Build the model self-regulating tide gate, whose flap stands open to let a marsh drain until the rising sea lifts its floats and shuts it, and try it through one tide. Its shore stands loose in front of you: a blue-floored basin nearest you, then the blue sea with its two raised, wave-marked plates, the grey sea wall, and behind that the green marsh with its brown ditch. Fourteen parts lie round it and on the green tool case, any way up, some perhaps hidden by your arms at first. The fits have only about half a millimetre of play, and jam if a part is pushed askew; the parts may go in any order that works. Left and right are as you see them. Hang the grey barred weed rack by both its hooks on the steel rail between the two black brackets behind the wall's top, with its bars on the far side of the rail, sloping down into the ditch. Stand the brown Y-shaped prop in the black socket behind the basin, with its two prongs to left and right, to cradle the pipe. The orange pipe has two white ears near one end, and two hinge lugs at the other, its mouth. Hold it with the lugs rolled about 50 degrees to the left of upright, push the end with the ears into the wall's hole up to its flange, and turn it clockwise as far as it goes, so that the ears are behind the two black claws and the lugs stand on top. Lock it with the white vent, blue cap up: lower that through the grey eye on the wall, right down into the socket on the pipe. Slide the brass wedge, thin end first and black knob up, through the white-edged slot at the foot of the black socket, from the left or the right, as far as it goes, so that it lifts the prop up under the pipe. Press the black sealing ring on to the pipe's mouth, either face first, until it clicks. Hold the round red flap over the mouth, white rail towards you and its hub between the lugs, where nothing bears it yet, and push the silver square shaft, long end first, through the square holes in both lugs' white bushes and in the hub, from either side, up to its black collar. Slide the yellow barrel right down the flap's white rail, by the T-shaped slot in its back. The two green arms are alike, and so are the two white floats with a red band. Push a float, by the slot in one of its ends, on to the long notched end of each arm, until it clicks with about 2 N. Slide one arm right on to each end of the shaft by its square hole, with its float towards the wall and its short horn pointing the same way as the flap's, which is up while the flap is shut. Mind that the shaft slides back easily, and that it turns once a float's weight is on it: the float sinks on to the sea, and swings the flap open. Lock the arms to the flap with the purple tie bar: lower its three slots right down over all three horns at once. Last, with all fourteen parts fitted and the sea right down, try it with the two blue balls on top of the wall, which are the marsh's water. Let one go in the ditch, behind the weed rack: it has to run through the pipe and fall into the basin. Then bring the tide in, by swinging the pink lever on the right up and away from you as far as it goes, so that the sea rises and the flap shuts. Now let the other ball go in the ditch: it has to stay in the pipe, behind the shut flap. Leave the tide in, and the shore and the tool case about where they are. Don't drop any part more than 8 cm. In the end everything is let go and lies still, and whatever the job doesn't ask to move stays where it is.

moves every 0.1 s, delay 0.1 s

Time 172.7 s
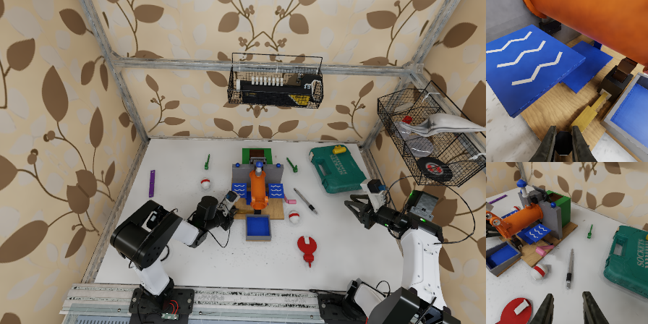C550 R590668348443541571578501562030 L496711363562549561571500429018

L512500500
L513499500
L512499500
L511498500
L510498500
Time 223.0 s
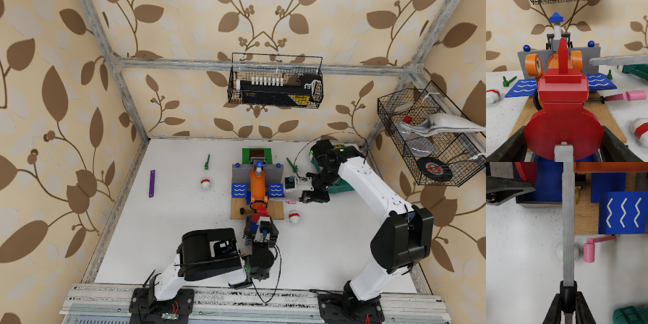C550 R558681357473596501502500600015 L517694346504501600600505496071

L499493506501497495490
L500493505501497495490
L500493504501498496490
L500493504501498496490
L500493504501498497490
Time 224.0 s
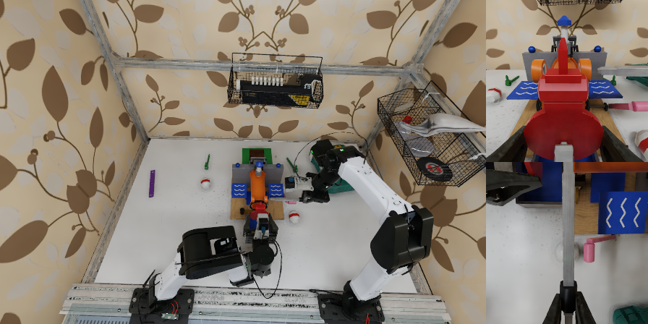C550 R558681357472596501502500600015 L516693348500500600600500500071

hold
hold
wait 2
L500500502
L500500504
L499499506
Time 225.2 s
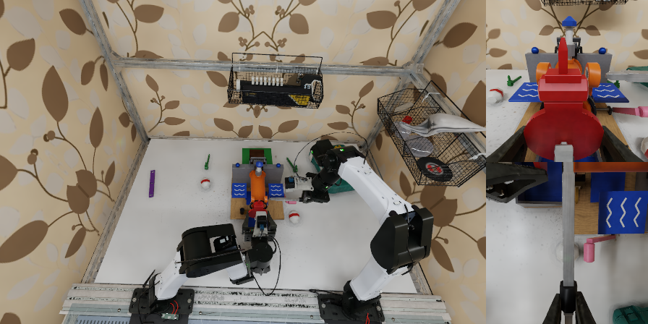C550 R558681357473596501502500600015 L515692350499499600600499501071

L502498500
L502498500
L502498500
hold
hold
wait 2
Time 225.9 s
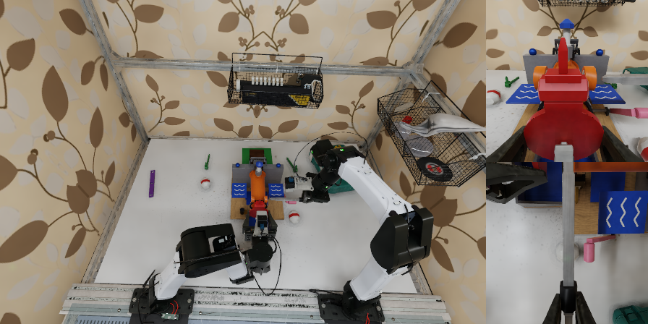C550 R558681357473596501502500600015 L516692350500499600600499500071

hold
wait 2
L499500501
L500500502499500500490
L500500503
L501500505
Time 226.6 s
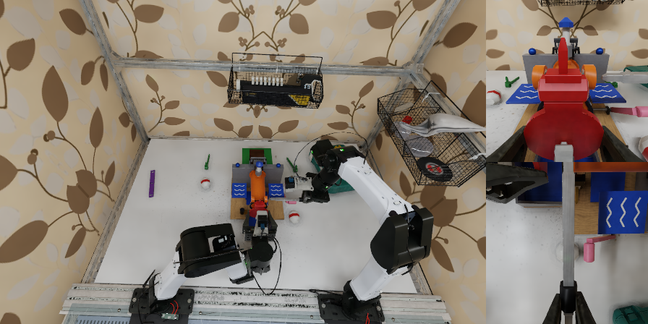C550 R558681357473596501502500600015 L516692350500500600600500500071

L501501506500501499490
L502501508
L502500509
L502500511
L502500510
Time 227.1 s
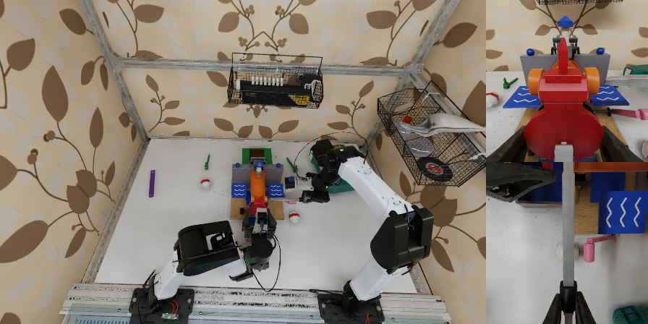C550 R558681357473596501502500600015 L516692352501500600600501499071

L502501510
L501502507
L501502505
L502503503
L502502502
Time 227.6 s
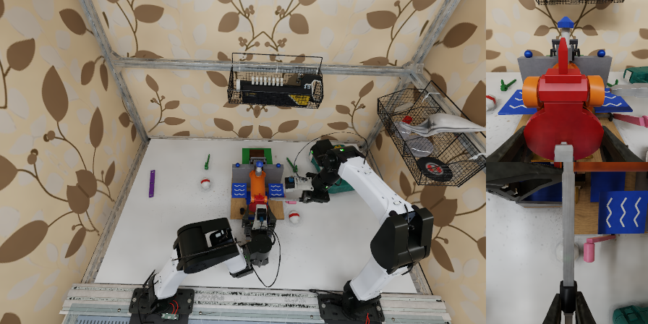C550 R558681357473596501502500600015 L516691355502500600600500498071

L501502502
L501503502
L501503501
L501504501
L501503501
L501504500
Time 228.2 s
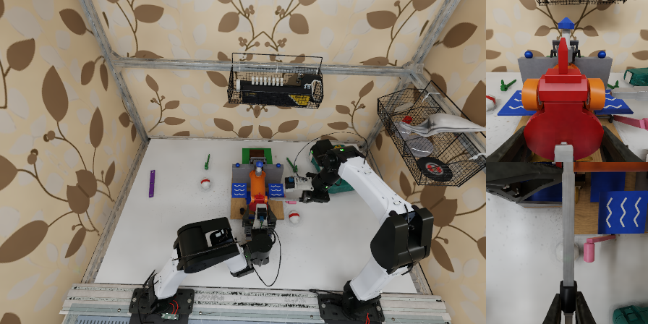C550 R558681357473596501502500600015 L516691356501500600600500499071

L500503500
L500503500
hold
hold
hold
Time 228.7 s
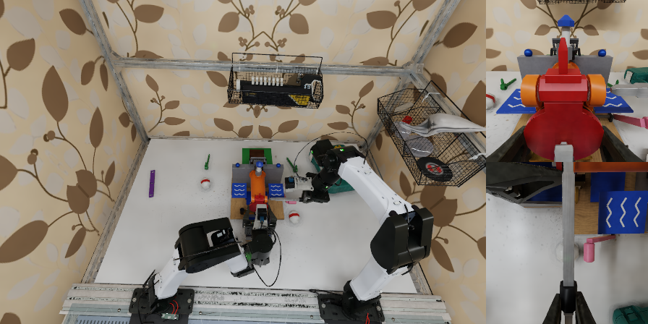C550 R558681357473596501502500600015 L516692356501500600600499499071

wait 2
R499500499499500500509
R497500498
R494500499
R493500499
R495501499
R498502500
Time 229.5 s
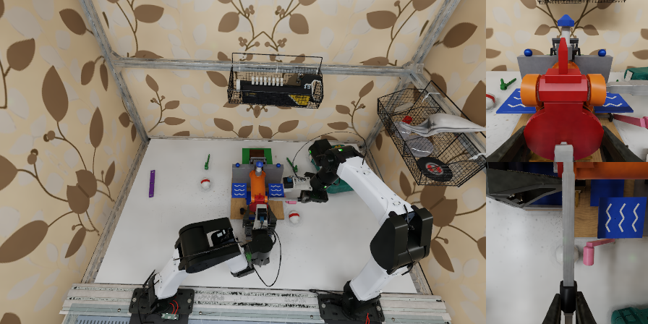C550 R556681356472596501501499600015 L516692356501500600600499499071

R500503500
R500503500
R500503500
R500503500
R500503500
R500503499
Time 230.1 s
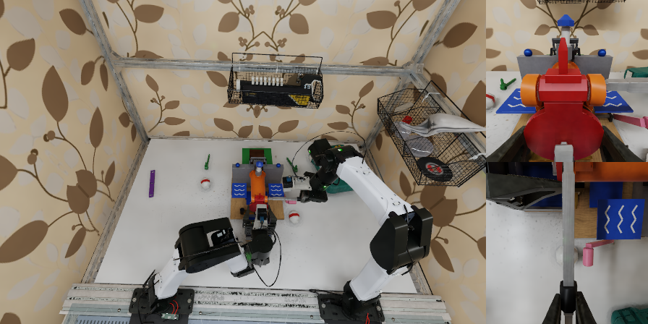C550 R555680357472596501502499600015 L516692356501500600600499499071

R501503499
R501503499
R501502499
hold
hold
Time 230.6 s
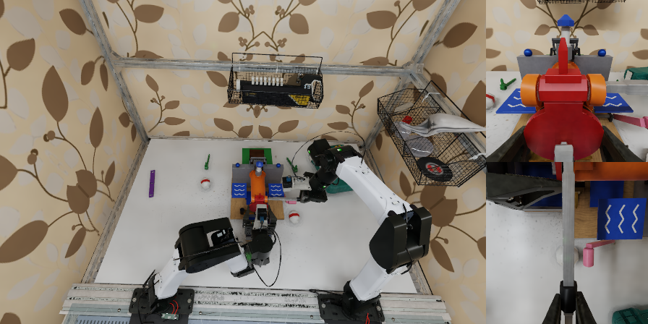C550 R555681357473596501502500600015 L516692356501500600600499499071

hold
R501501499498500500500
R502500499497500499500
R502500499
R501499500
R501498499
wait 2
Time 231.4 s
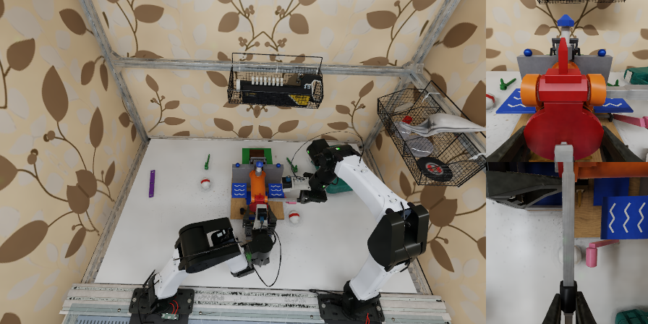C550 R556682356473596498502503600015 L516692356501500600600499499071

hold
hold
hold
hold
R499500500 L499500500500500500509
R497500500
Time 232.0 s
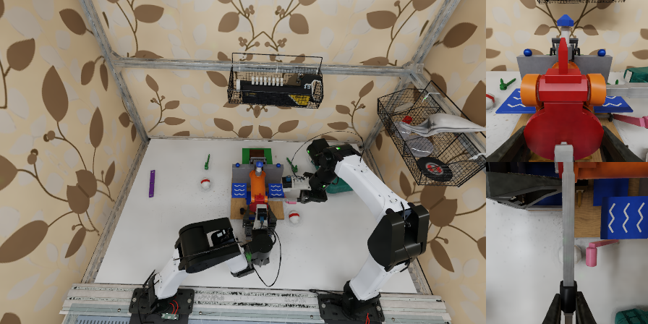C550 R556681356473596498502503600015 L516692356501500600600500499071

R495500500
R494500501
R490500501
R488501501
R486502500
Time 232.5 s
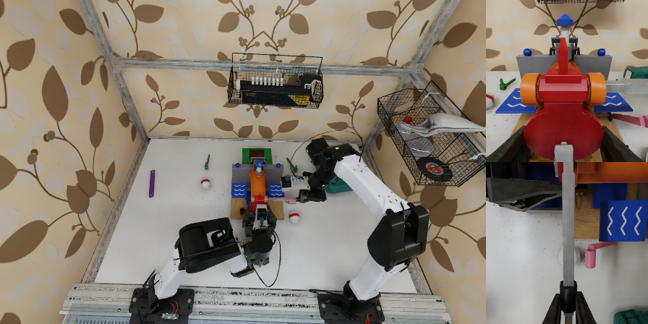C550 R554681356473596498502502600015 L516692356501500600600500499072

R484502500
R483501501
R483501501
R482502501
R482502501
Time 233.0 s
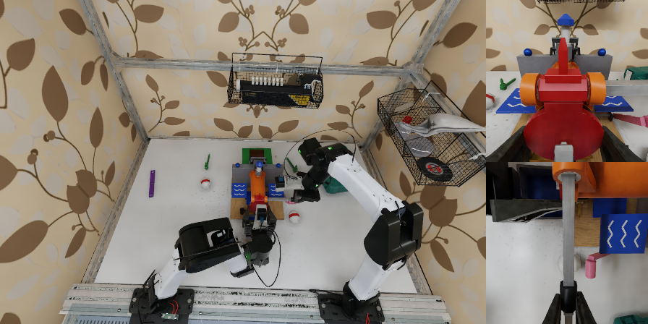C550 R549681356474597498502503600015 L516692356501500600600500499072

R481501501
R481501501
R484502500499500501500
R486502500
R491502500
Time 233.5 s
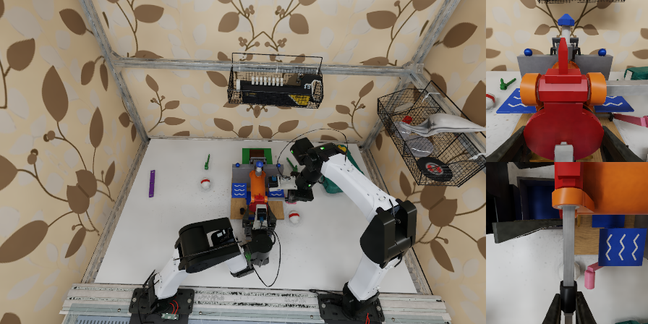C550 R545681356475597498502503600015 L516692356501500600600500499072

R492502500
R492502500
R492502500
R492502500
R492502500
R493502500
R493501500
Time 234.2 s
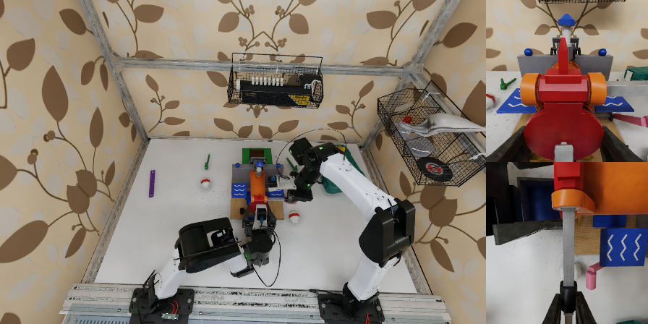C550 R544681356475597497503504600015 L516692356501500600600500499072

R495500500
hold
hold
R499499499 L502500499500500500514
R497499499499501500500 L503500498500501500505
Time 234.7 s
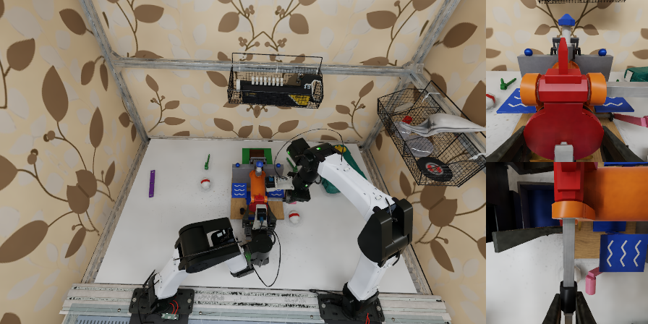C550 R542681356475597497502503600015 L516692356501500600600500499074

R495499499 L502500498500501500510
R493498499500500500500 L502500498500501500505
R495498500 L501500494500500500505
R497498501 L500500490
R497497501 L500500481
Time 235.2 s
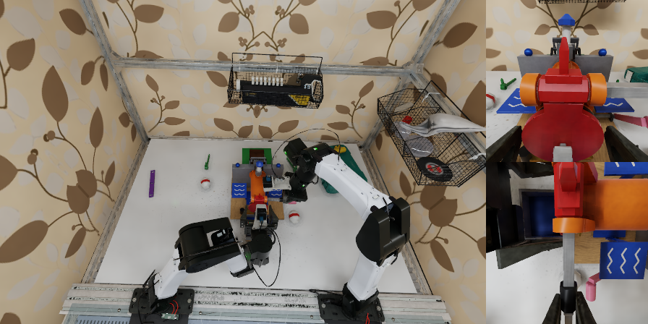C550 R540681356474596497502504600015 L516692356501500600600500499085

R497496500 L499500473
R498496499 L501499472
R498497499 L500497477
R498498499 L498497487
R497499499 L497498492
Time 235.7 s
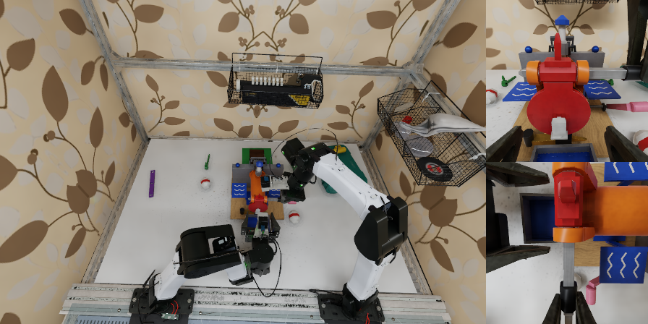C550 R538681356473596496502504600015 L517693348502500600600500498085

R496499499 L497498495
R495499500 L498499495
R493499500 L499499495
R492499500 L499499495
R494499500 L499499496
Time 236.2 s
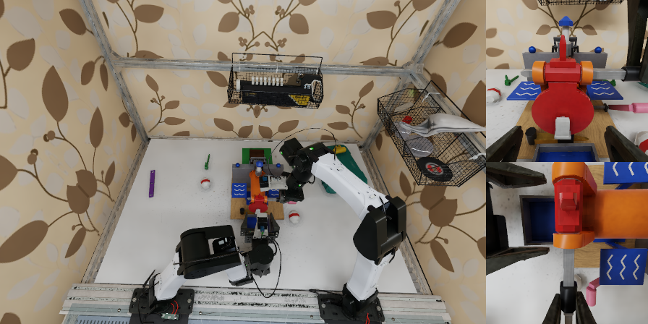C550 R537681356474596497502504600015 L516692348501500600600499499085

R497499500 L499499497
R496499500
R494499499
R492499499
R491499499
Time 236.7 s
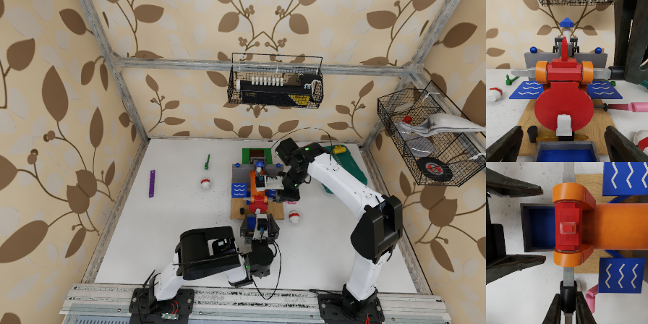C550 R533681356473596497502504600015 L516692347500500600600499500085

R491499499
R492500499
R495500499
R496500500
R498500500
